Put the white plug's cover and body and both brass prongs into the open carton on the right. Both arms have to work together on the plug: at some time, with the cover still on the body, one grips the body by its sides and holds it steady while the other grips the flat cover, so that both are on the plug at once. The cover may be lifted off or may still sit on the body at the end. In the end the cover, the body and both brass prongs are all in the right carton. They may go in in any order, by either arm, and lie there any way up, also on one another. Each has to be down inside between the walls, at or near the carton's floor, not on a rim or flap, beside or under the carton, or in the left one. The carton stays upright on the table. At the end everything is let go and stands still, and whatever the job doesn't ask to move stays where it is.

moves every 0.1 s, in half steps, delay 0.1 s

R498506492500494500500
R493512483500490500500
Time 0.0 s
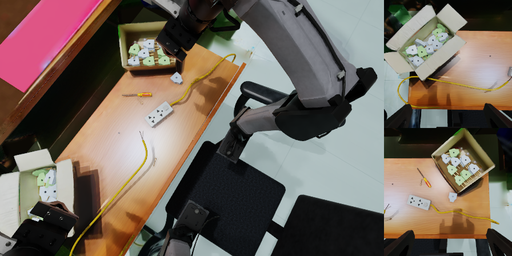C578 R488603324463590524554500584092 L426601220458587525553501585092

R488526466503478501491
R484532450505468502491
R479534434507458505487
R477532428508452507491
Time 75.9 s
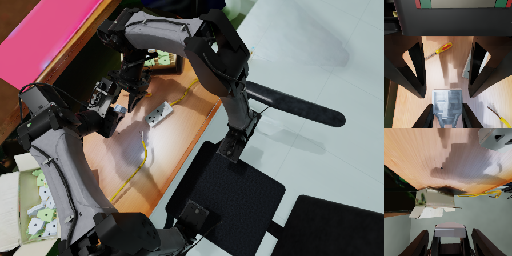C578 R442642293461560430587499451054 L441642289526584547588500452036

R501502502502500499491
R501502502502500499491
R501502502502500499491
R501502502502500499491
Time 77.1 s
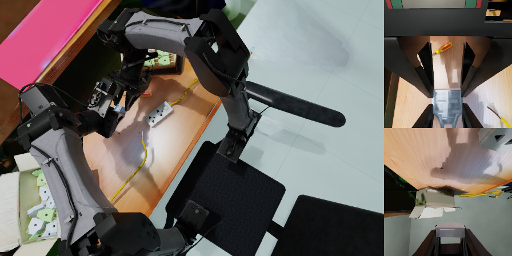C578 R442642293461560430587499451035 L441642289526584547588500452036

L500500500500500500517
L500500500500500500511
hold
hold
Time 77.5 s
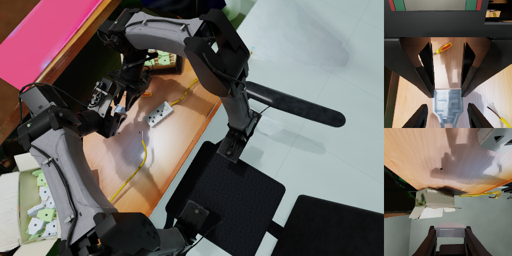C578 R443642293461560430587499451035 L441642289526584547588500452052

hold
R504492507 L498498496
R508486514 L495496491
R512476530503500501500 L490492482
R516466541504498500500 L488488475
R519460567519500505500 L484484463500496500500
R522464581531502506500 L486482458499492498500
R524478589537502505500 L491484450496482497500
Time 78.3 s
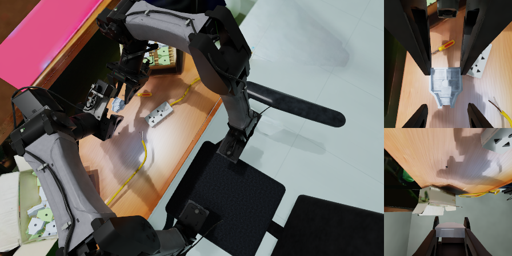C578 R443638299459562433587504451035 L438640286524584549588502453052

R518478595545502507500 L493488447495472496500
R513478577539500508500 L495494457495474496500
R509482582539502508500 L487492459496466497500
R504486589542502509500 L480494461496460497500
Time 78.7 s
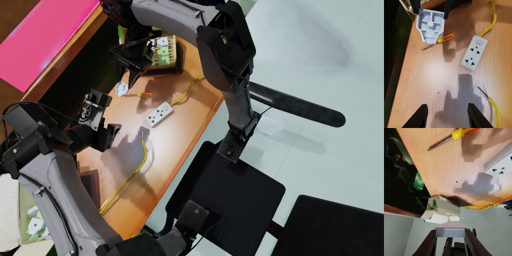C578 R445637310457572446586514451035 L439637279521584550592500462052

R500486587540504510500 L481498465496462500500
R494490597544504510500 L477492467498462501500
R491494603546506509500 L478494469498462501500
R488490603544504510500 L478498469498464501500
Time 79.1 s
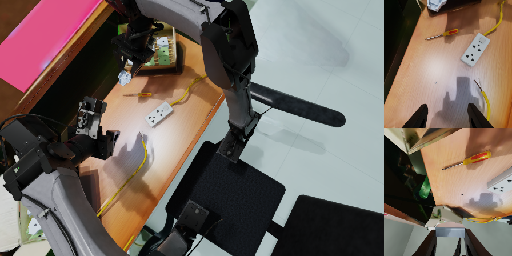C578 R446637320455579458585523452035 L439635273514585552597499477052

R488496611545506507500 L480498472498466501500
R487502617546506504500 L480498477498468501500
R487510617545506503500 L481500478498470501500
R485520622544508496500 L480500481499474503500
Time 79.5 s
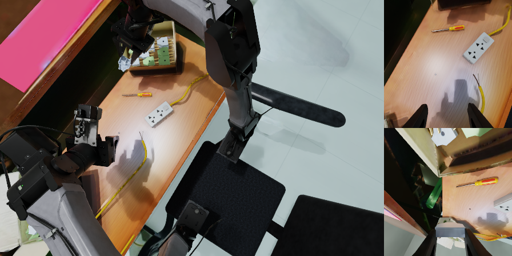C578 R446635332452584475583533454035 L439634268507585552599498490052

R486532629542508493500 L481502486499478503500
R487534630543508490500 L480502488499480503500
R490540631541508487500 L480504493499484503500
R492540630541508484500 L480504497499488503500
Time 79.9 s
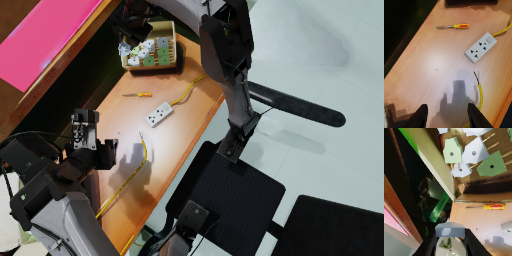C578 R444638346454588491582538457035 L439634265503585552600498498052

R491540624539508483500 L481504499499490503500
R494552618539506479500 L482504501500492504500
R496560612536506478500 L482504501500492504500
R498556595531504481500 L484504500499494503500
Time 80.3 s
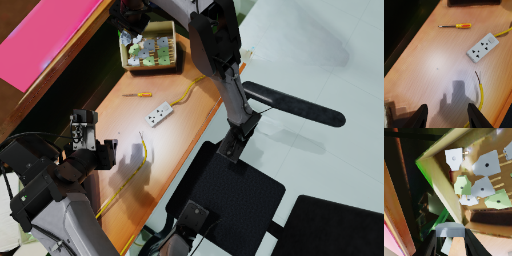C578 R443643359461592506584538461035 L438634265502585552600498500052

R500558582529504482500 L490502499
R498554572528504485500 L496502500
R496550566527502487500
R494544556521502488500
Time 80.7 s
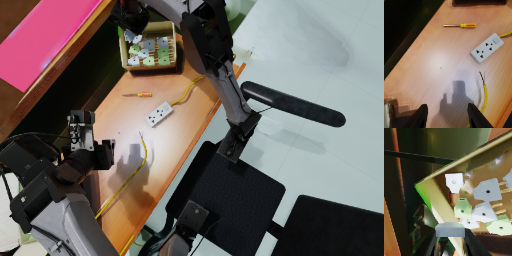C578 R443649367468593516586535462035 L436634265499585552600499503052

R497550545517502489500
R499554539514500488500
R498552538515500490500
R498554533512500489500
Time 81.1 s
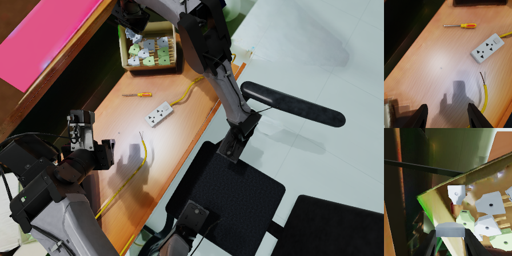C578 R443651371471593523586536463035 L436634265499585552600499503052

R497556527509500488500
R496554525509498491500
R494554522507498492500
R495552521507498492500
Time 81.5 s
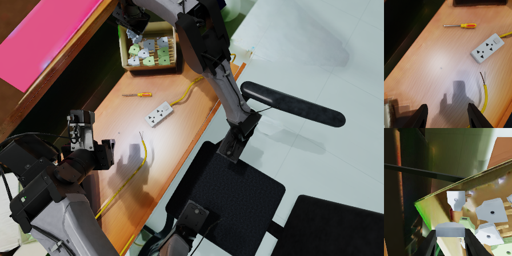C578 R443654372473593525586535463035 L436634265499585552600499503052

R495546521507498492500
R496544518505498493500
R496542518505498493500
R498542517505498493500
